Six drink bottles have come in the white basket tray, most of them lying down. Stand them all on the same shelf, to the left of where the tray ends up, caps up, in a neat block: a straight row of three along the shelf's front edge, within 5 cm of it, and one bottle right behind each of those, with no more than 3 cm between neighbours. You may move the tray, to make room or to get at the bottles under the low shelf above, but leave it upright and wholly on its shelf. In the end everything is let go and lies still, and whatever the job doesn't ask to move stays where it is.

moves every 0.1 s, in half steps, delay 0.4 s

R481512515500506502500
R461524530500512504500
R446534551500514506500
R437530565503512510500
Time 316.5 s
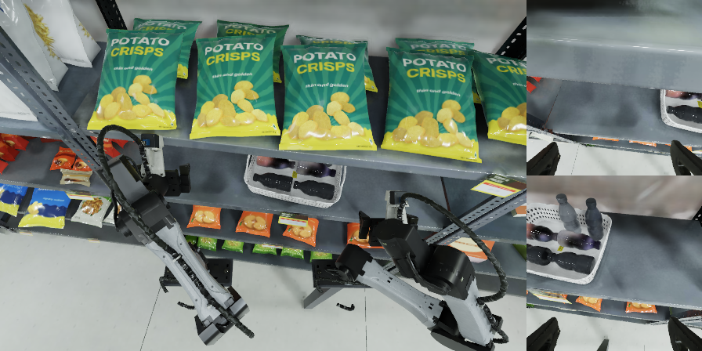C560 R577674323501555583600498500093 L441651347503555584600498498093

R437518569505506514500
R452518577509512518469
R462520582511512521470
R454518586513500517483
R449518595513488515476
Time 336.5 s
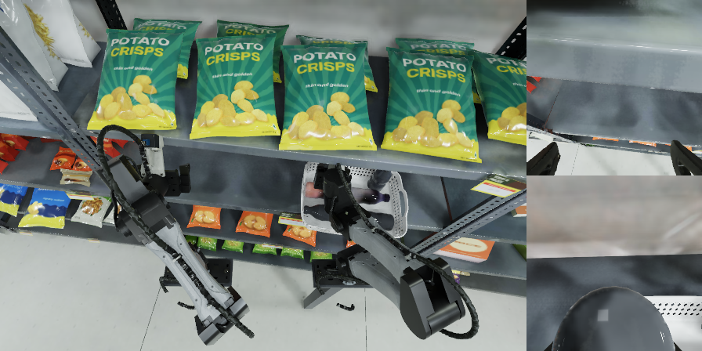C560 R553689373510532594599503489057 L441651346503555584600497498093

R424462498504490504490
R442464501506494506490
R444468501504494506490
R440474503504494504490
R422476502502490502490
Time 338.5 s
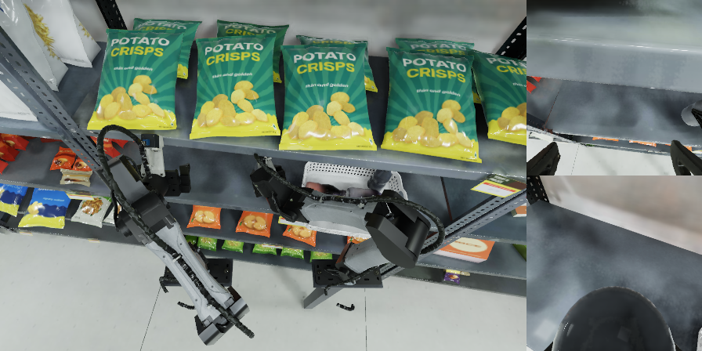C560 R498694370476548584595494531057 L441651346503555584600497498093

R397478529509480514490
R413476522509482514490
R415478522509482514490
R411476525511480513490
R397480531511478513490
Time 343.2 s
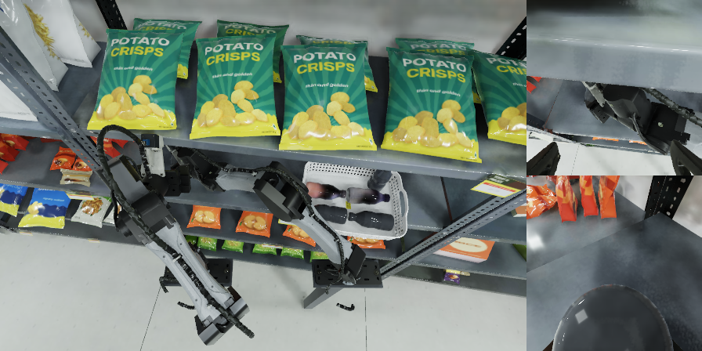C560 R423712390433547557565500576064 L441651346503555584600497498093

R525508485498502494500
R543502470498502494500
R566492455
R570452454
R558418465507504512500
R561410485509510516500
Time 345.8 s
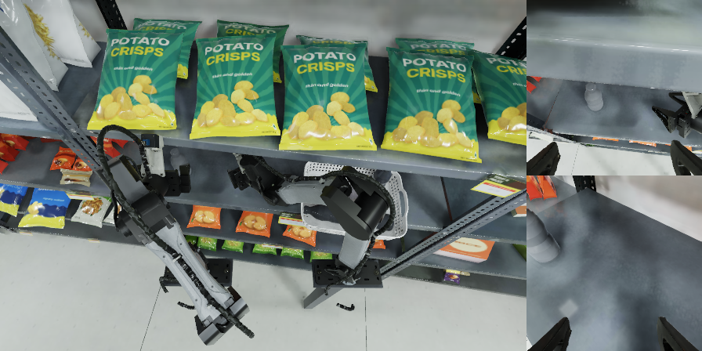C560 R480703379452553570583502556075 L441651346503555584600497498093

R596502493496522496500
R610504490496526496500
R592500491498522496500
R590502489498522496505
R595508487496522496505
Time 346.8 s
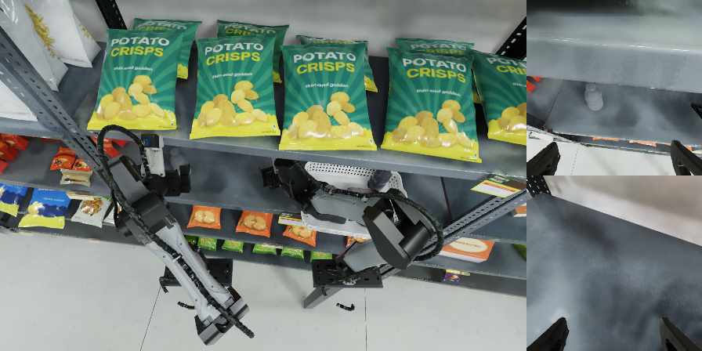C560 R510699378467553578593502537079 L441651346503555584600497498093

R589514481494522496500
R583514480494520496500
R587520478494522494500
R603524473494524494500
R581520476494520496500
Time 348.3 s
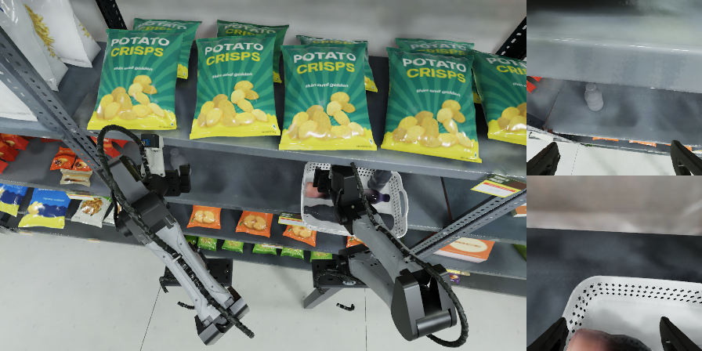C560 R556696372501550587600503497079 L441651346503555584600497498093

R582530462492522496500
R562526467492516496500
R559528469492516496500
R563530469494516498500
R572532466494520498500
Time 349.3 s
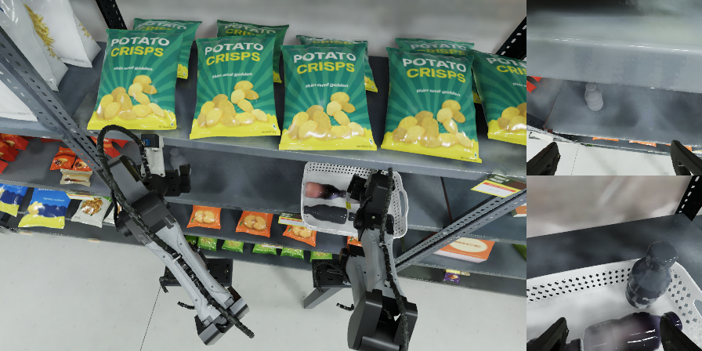C560 R588699363530550581593501464079 L441651346503555584600497498093

R524512505504504496500
R520506505506504496500
R520504503506504496500
R518506501504502496500
R520508501502502496500
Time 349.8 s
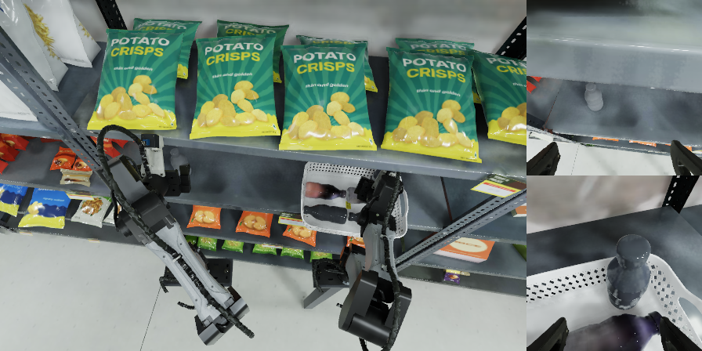C560 R594703363534552578591501459079 L441651346503555584600497498093

R516508499
R508508498
R504504496
R502504496
R502506494
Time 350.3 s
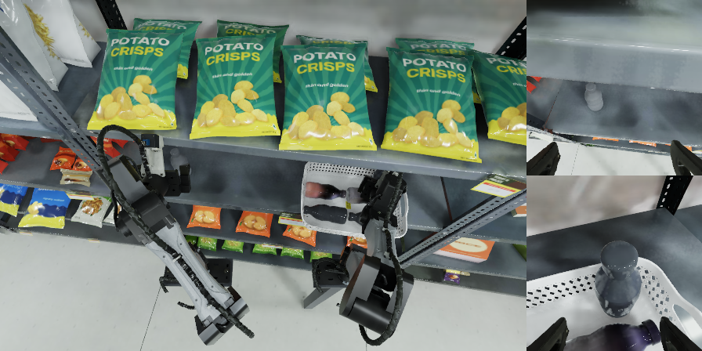C560 R598704364537551578590501457079 L441651346503555584600497498093

R502508492
R502508492
R500504496
hold
R500496500
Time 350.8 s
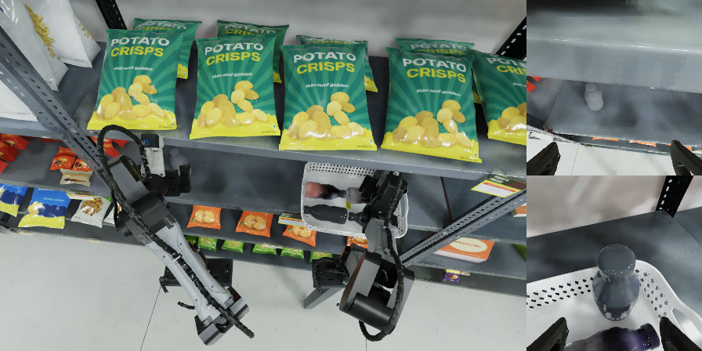C560 R599704365537550578590500457079 L441651346503555584600497498093

hold
hold
hold
hold
hold
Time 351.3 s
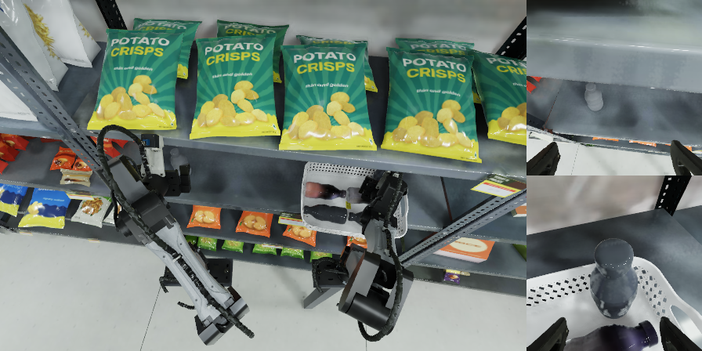C560 R599704364537550578590500457079 L441651346503555584600497498093

R507510514
R511516527
R518522541
R520518545
R524498547508502498500
R524474547516502493500
R522470547516502493500
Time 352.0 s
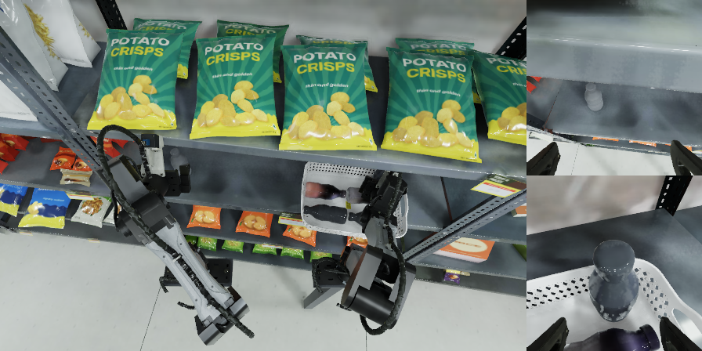C560 R600707365537552577590500457079 L441651346503555584600497498093

R520474541514502493500
R518482535510502496500
R516484533510502497500
R516484531508502498500
R516486531508502498500
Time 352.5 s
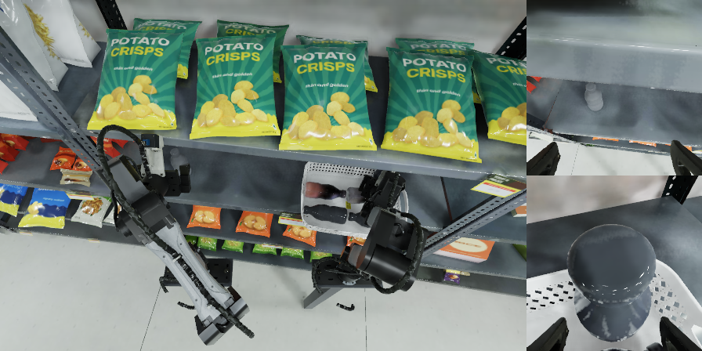C560 R602713370536554576590500457079 L441651346503555584600497498093

R513486527506502498500
R511486523506502498500
R509484518506502498500
R507484516506502498500
R507486514
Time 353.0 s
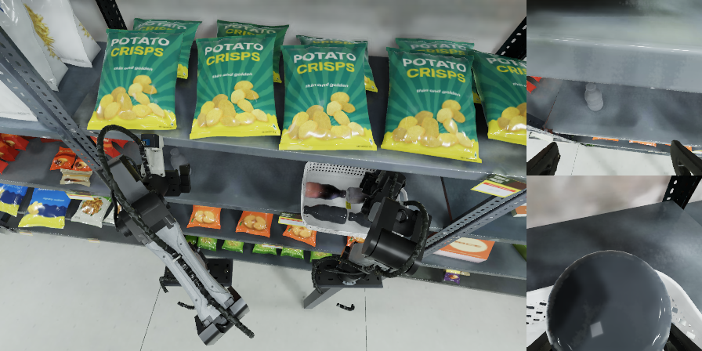C560 R604714374536552577590500457079 L441651346503555584600497498093

R505488514
R505490512
R502494508
hold
hold
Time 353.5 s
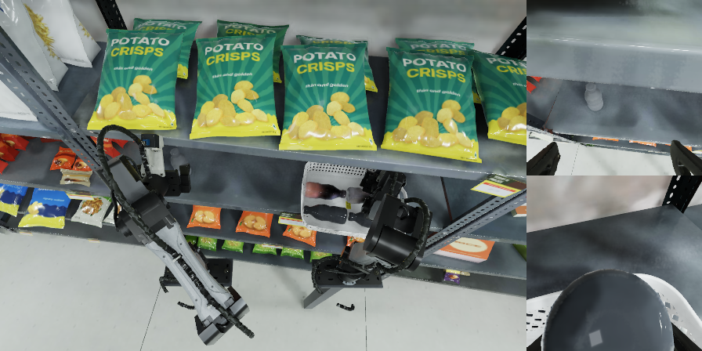C560 R605713375537551578590500457079 L441651346503555584600497498093

R500500498500502502460
R500500498500502500460
R500500500500500500478
R500500500500500500484
R500500500500500500484
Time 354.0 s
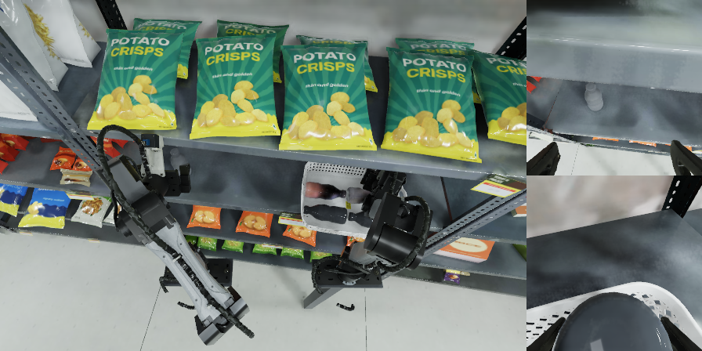C560 R605712376537550578590500457070 L441651346503555584600497498093

R500500500500500500484
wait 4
R502482498
R502464498504500498490
R502434494510498496490
R504404494518496491490
R498370492531490484490
R489350489539486478490
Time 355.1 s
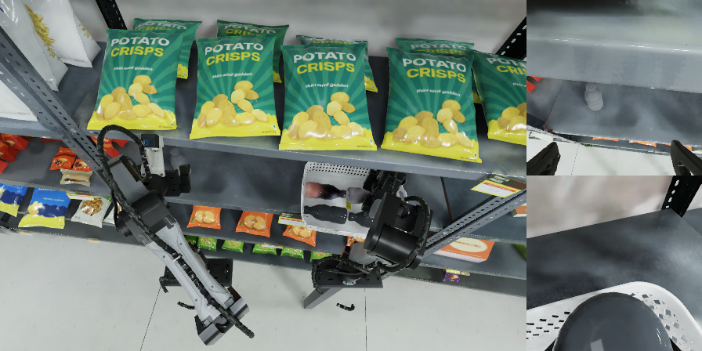C560 R605712376537550578590500457056 L441651346503555584600497498093

R460358492541478474490
R432376499541470472490
R415424512529468479490
R403464521519466485490
R405478527517470487490
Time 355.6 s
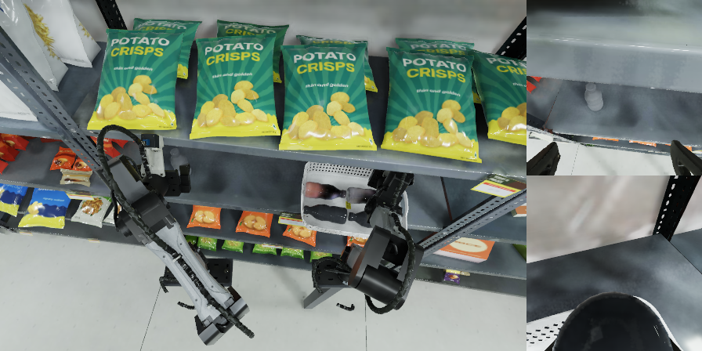C560 R604694373539537584591501458056 L441651346503555584600497498093

R439472519517482487490
R447464519519486487490
R445460521521488489490
R429466526522484491490
R445468519520486493490
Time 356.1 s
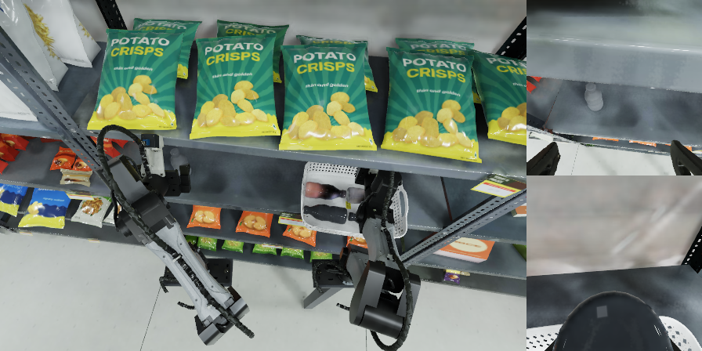C560 R586686376521525594598498478056 L441651346503555584600497498093

R449466519518490493490
R445460519520490495490
R425460524518484495490
R445458519520488497490
R449450521520490497490
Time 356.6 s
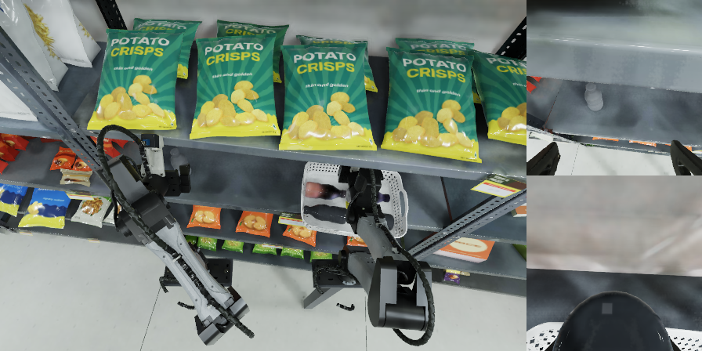C560 R573687380510524597600496491056 L441651346503555584600497498093

R443440525522490499490
R423438530522486499490
R441436527522490501490
R445436525522490503490
R439438525520490503490
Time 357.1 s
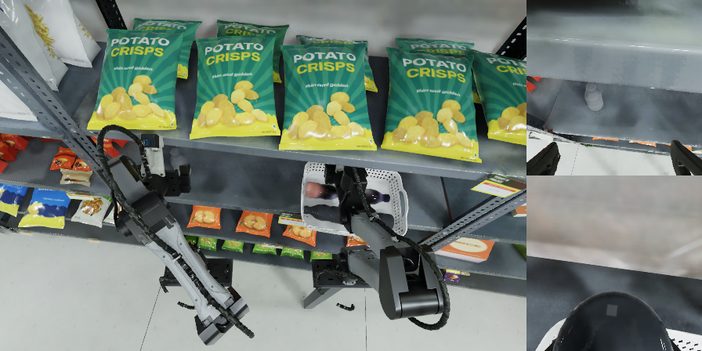C560 R559690382500526596600494502056 L441651346503555584600497498093

R421442528518486503490
R437444523518490505490
R441446521516490507490
R437450521514492507490
R419452524512488507490
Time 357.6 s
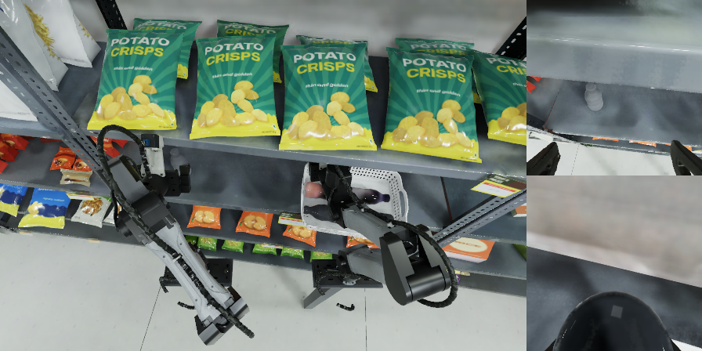C560 R545690384489528595599491514056 L441651346503555584600497498093

R437454519512490507490
R439460517510492507490
R435466515508492508490
R415472516506488506490
R435472515506490506490
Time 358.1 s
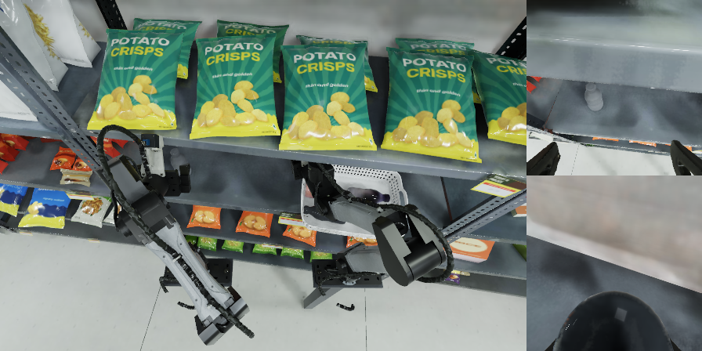C560 R529690387478530593596491525056 L441651346503555584600497498093

R439474513506492506490
R437478513504492506490
R417482512502488506490
R434480509502490506490
R434480509502490506490
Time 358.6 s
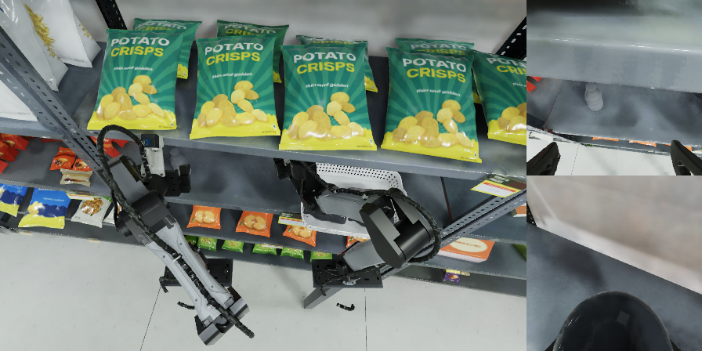C560 R516691388470532590594491534056 L441651346503555584600497498093

R430482510502490506490
R412488510500488506490
R432486509500490506490
R434486507500490506490
R430486510500490506490
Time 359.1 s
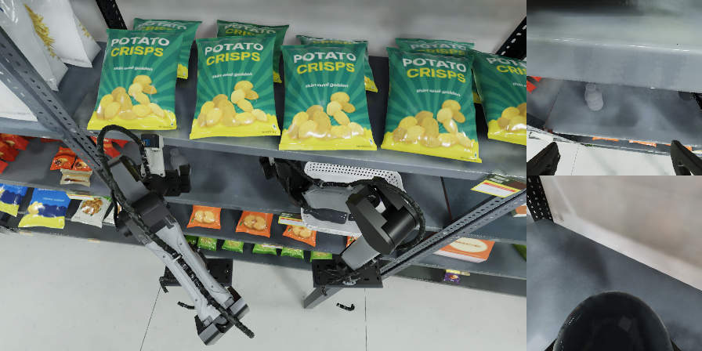C560 R503694388464536586590491542056 L441651346503555584600497498093

R410488509500486506490
R426486504500488506490
R430488502500488506490
R426490504498488506490
R410494507498486506490
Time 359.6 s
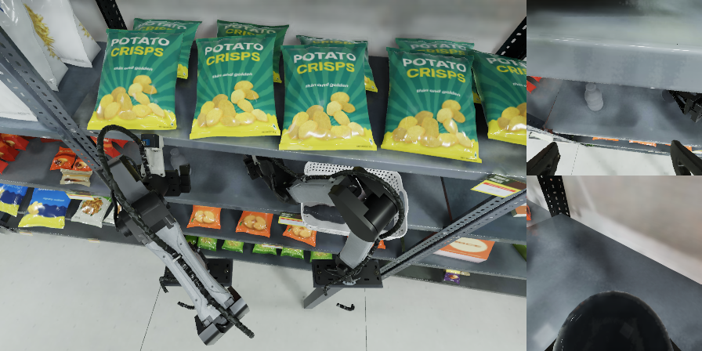C560 R488697389458540581587492549056 L441651346503555584600497498093

R426490504498488506490
R426492500498486506490
R424496500498486506490
R408498503496484506490
R426494498498488506490
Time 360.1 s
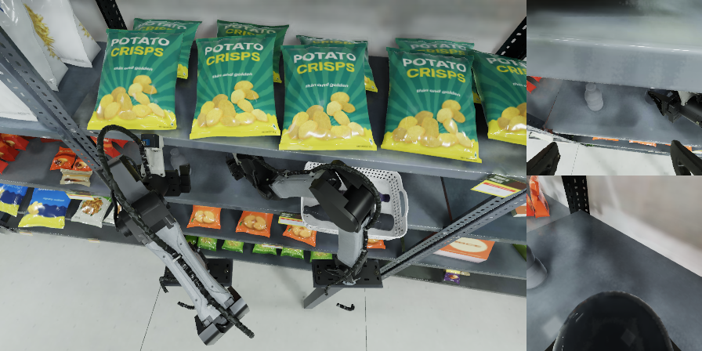C560 R474700389452543576583494556056 L441651346503555584600497498093

R428498496498488506490
R428500496498488506490
R422502502498486506490
R428502500498486506490
R444502499498490506490
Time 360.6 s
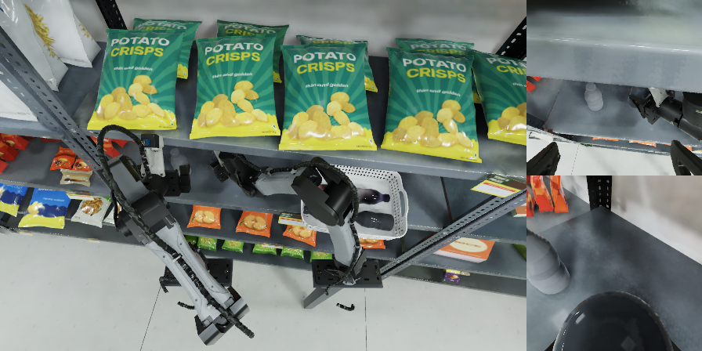C560 R460704388447547571578495562056 L441651346503555584600497498093

R456500500500492508490
R462500504500494508490
R466496504500494508490
R468490506502494508490
R470484504504494510490
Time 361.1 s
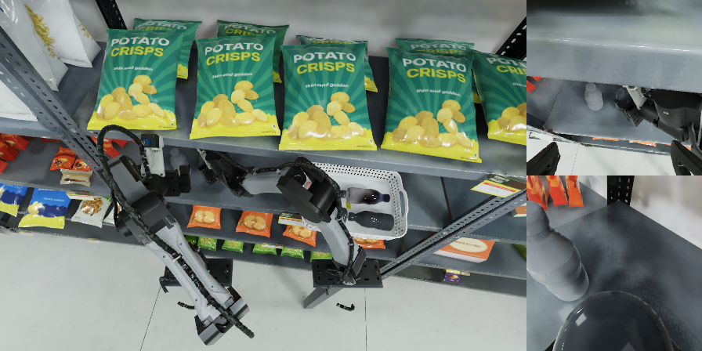C560 R449710388443549566574497567056 L441651346503555584600497498093

R472490503502496508490
R470494502502494508490
R470496502502494508490
R476496499502496506490
R482496499502496506490
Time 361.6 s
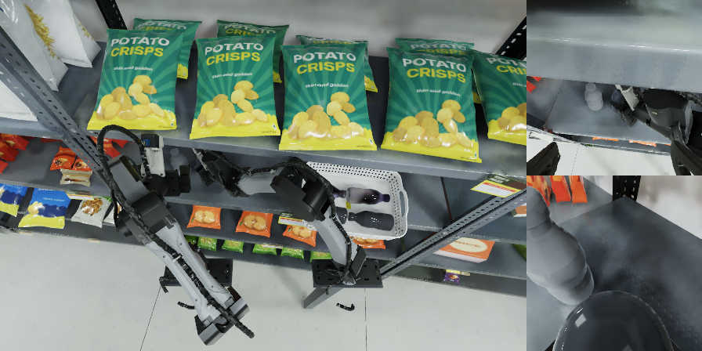C560 R446713388442550564573498568056 L441651346503555584600497498093

R486496499502496504490
R486498499502496504490
R486496499502496504490
R486496499502496504490
R488498499
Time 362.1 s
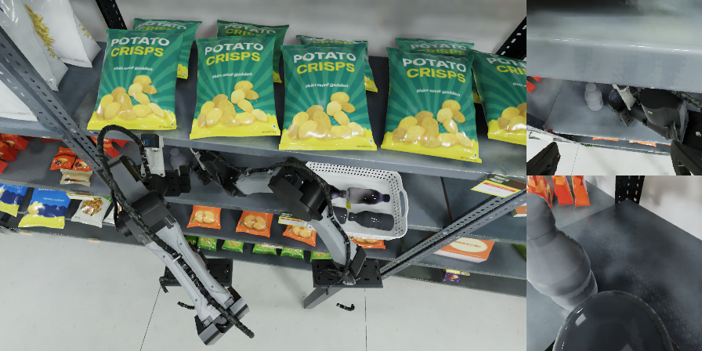C560 R443713389441549564573498569056 L441651346503555584600497498093

R492498498
R496498498
hold
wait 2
R498498498500498500515
R500498500500500500515
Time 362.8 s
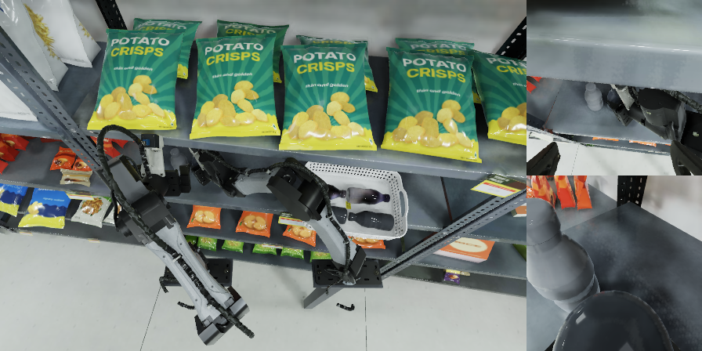C560 R442713389440548564572499569056 L441651346503555584600497498093

R500498500500500500512
R504506500
R508510500
R508510500
R523504485
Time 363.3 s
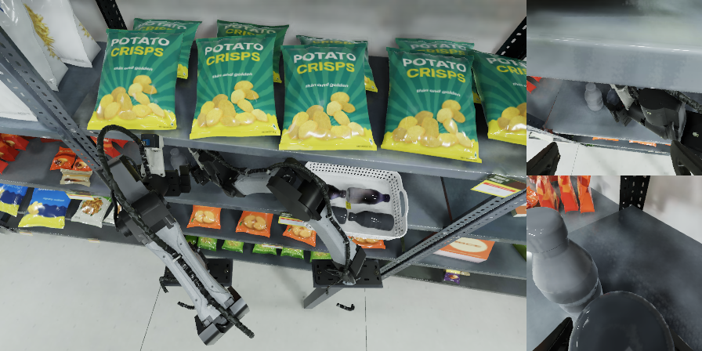C560 R441711388438546564572500570069 L441651346503555584600497498093

R538498468
R557490447
R563462439500500498500
R554440449
R558436457506502496500
R568450459505502486500
R584468454501502474500
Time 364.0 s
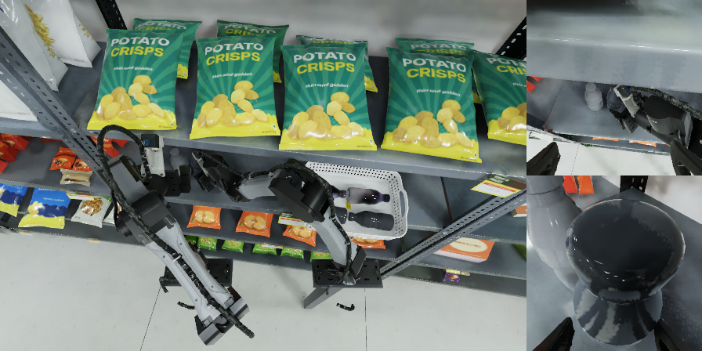C560 R447716382440552561571498571069 L441651346503555584600497498093

R568486465499502474500
R574496464498502468500
R584508460496502462500
R598510449496502456500
R604502449496500456500
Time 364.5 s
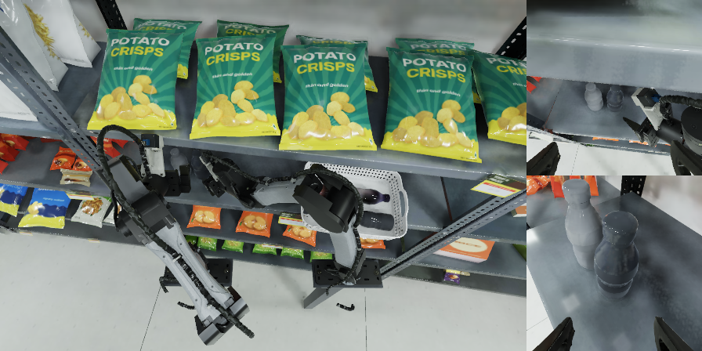C560 R457706373441553561569495572069 L441651346503555584600497498093

R606498449498500454500
R612504448496500452500
R616510448495498450500
R620512450493498450500
R624512452493498448500
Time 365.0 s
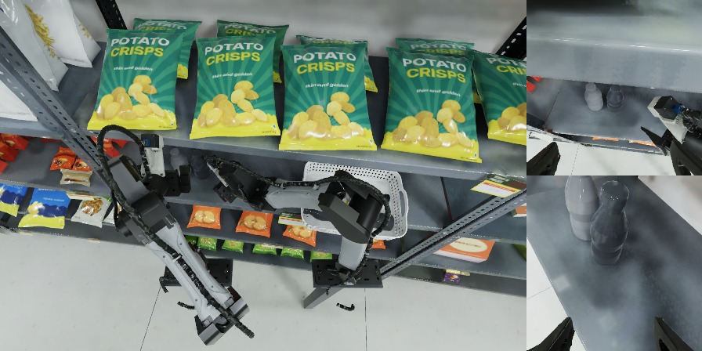C560 R468703366450563559567484573069 L441651346503555584600497498093

R596514463496500458500
R598514465496498458500
R606514463494498456500
R620510458494498452500
R598504467494500462500
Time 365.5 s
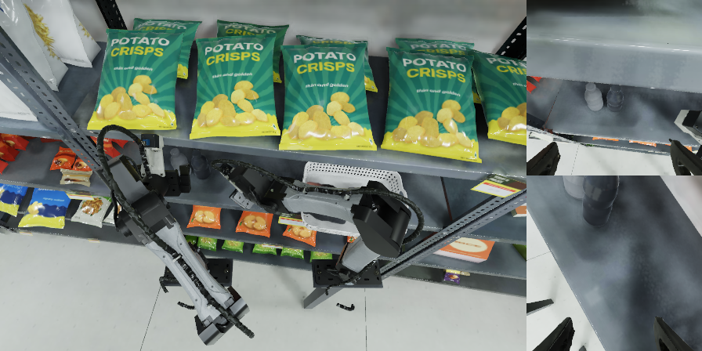C560 R484699358463573557560472575069 L441651346503555584600497498093

R603506469494498462500
R611512468492498458500
R624508464492498454500
R605506473494498460500
R609510472492498458500
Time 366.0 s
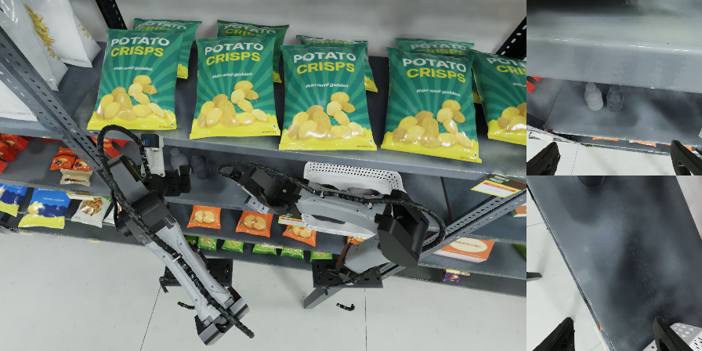C560 R497697352474580555552464577069 L441651346503555584600497498093

R615514472490498454500
R627512470488498453500
R635518469485498451500
R637526469481496449500
R629532469481496449500
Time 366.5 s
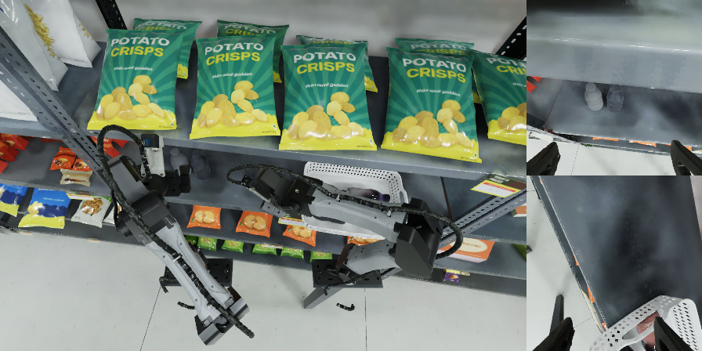C560 R510696348486585551543459580069 L441651346503555584600497498093

R623544472478494451500
R617552474476494453500
R609554476474494457500
R581540476480494467500
R567536477481494471500
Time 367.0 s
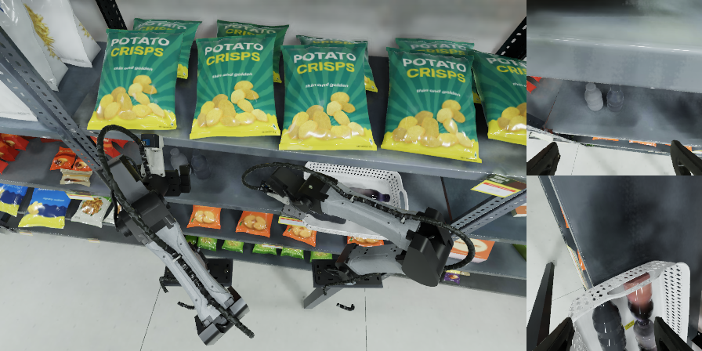C560 R527698345504589545533457584069 L441651346503555584600497498093

R559538477481494475500
R561540477481496475500
R555538477483496477500
R545532480485496481500
R539526482487498483500
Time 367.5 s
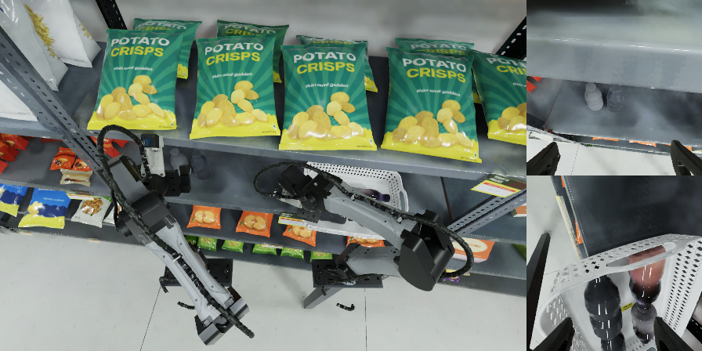C560 R540704344517592536524460589069 L441651346503555584600497498093

R539524482487500485500
R539524482487500485500
R541524480487500485500
R539522480487500485500
R533518480489500487500
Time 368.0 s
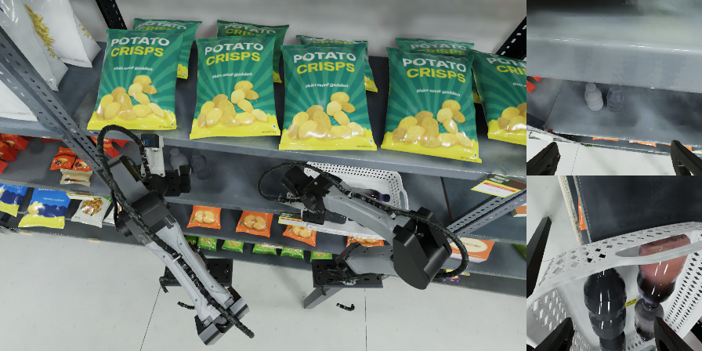C560 R545709343523592531520464591069 L441651346503555584600497498093

R531514480491500488500
R529512479491500488500
R529510479491500488500
R529508479491500488500
R529508479491502488500
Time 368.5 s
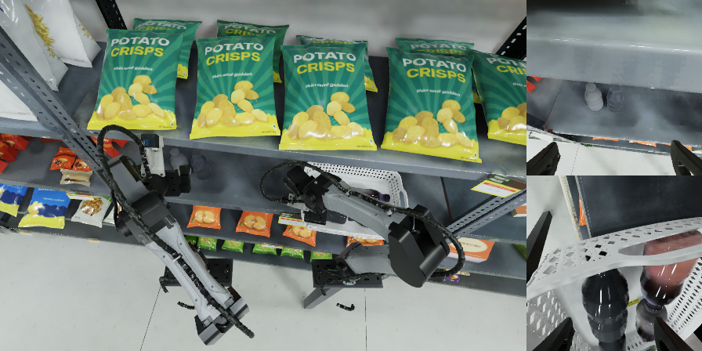C560 R547711344525592529519466592069 L441651346503555584600497498093

R525506481494502490500
R519502487496500492500
R514500491498500494500
R508498496
R504498498
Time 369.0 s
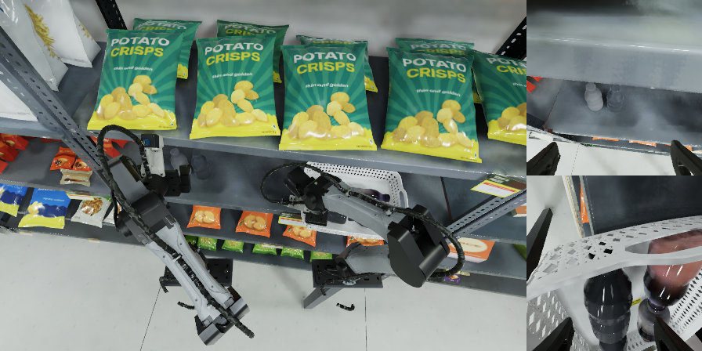C560 R548713343527592527518467593069 L441651346503555584600497498093

hold
hold
hold
hold
R502512506498504494500
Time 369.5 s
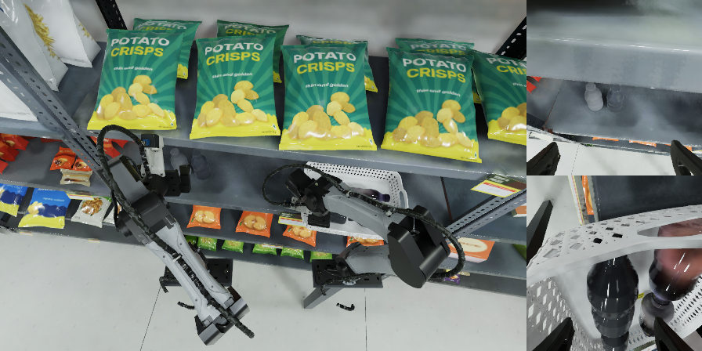C560 R550713341530592526517468593069 L441651346503555584600497498093

R507524514497506488500
R507538518491506488500
R505540522490506495500
R499534524490504503500
R493526520492500504500
R487524515490498506500
R485522513490496508500
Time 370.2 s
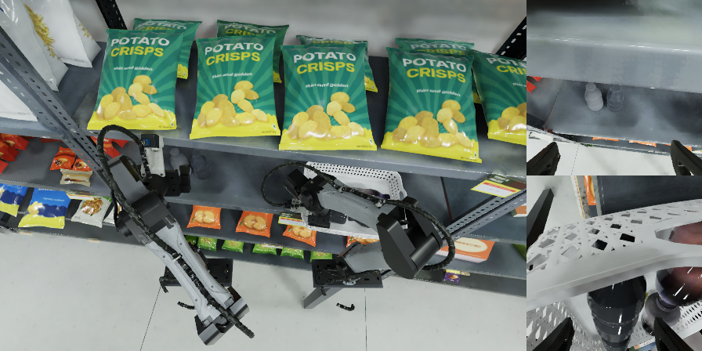C560 R552716342536591521517471594069 L441651346503555584600497498093

R485522513490498508500
R483522511488498509500
R483522511488498509500
R483520511490498508500
R485512511494498508500
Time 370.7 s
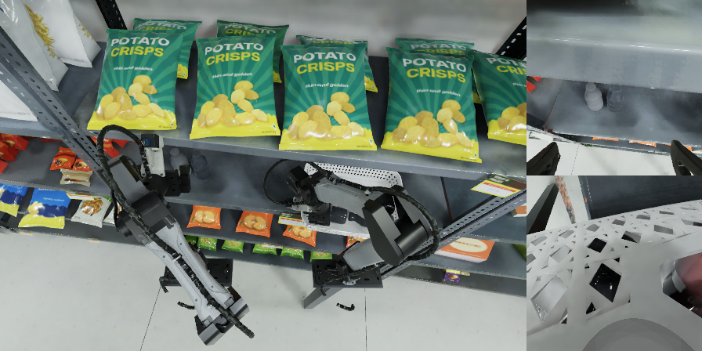C560 R554721344538591515519477595069 L441651346503555584600497498093

R485506511496498508500
R486504509498500506500
R486504509498500506500
R486502509
R486502509
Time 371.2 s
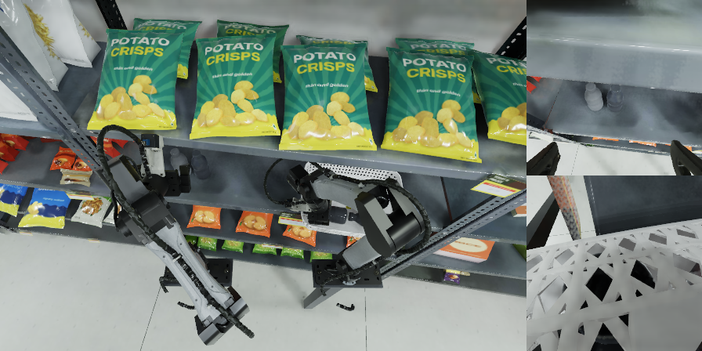C560 R554724344536593510518482597069 L441651346503555584600497498093

R488502509
R490502506
R494500502
hold
hold
